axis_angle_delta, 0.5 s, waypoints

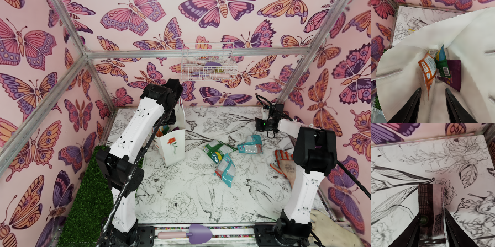R 548 -387 37, 59 -5 -81, -11 -99 -2, 41. L 401 180 257, 36 22 -91, 24 -96 -14, 45. Camera -52 69 798, 64 0 -77, -1 -100 -1

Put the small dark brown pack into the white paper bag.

right position: -1.2 1.5 10.3; rotation: 0.12 -0.77 0.63 9.8; gripper: 3.6
left position: -3.3 -2.5 4.6; rotation: -0.42 -0.90 -0.11 8.3; gripper: 4.5
